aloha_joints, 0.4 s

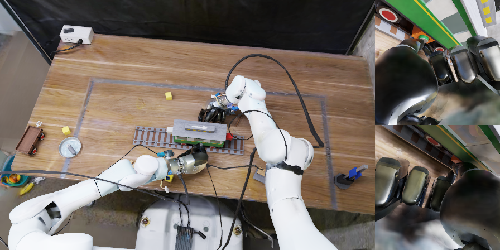R joints 10 8 28 -1 -98 6 54, 554 -4 32, -61 55 -56, -70 -5 72, 0, tips 40 -153 235, 40 -158 234, 32 -137 144, 51 -142 133, 63 -144 118. L joints 37 52 59 -119 132 -21 5, 461 0 30, 85 -6 -53, -4 -100 6, 0, tips -34 161 227, -36 167 228, -17 148 143, 1 156 132, 19 161 122. Camera 32 1 1135, 43 4 -90, 9 -100 0
[0.652, 0.910, 1.023, -2.070, 2.298, -0.372, 0.091, 0.00, -0.034, 0.161, 0.227, -0.036, 0.167, 0.228, -0.017, 0.148, 0.143, 0.001, 0.156, 0.132, 0.019, 0.161, 0.122, 0.178, 0.139, 0.487, -0.015, -1.719, 0.111, 0.942, 0.00, 0.040, -0.153, 0.235, 0.040, -0.158, 0.234, 0.032, -0.137, 0.144, 0.051, -0.142, 0.133, 0.063, -0.144, 0.118]

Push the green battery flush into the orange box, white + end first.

[0.642, 0.900, 1.023, -2.054, 2.298, -0.374, 0.099, 0.00, -0.034, 0.161, 0.227, -0.036, 0.167, 0.228, -0.017, 0.148, 0.143, 0.001, 0.156, 0.132, 0.019, 0.161, 0.122, 0.178, 0.139, 0.487, -0.015, -1.719, 0.111, 0.942, 0.00, 0.040, -0.152, 0.235, 0.040, -0.158, 0.234, 0.032, -0.137, 0.144, 0.051, -0.142, 0.133, 0.063, -0.144, 0.118]
